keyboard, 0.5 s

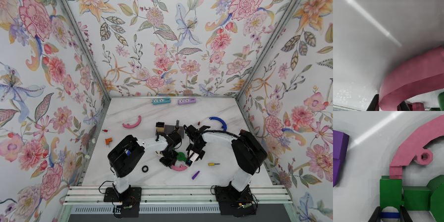R 161 865 313, -19 94 -29, -83 0 56, 22. L 36 875 280, 23 93 -28, 69 5 72, 18. Camera 892, 0 77 63, 100 0 0

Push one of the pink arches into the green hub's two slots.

R> s2 x22 L> d4 f2 w3 e1 x18
